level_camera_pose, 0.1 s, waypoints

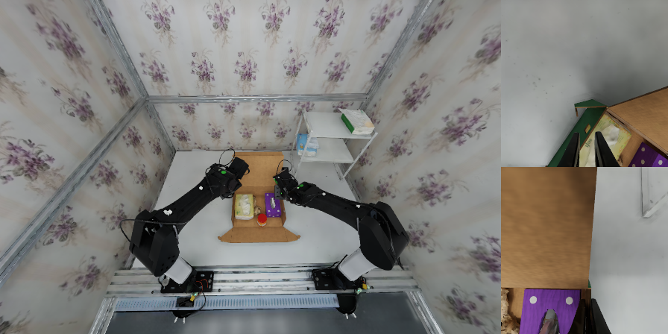R 164 692 424, -1 80 59, 100 1 1, 5. L -104 631 400, -16 87 47, 79 -17 58, 15. Camera 788, 0 77 64, 100 -1 0
R541673356499580559600501501005 L474658350484587547579483558015

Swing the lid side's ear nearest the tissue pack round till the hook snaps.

R541673356498580559600501503000 L474654353488581557589483542015
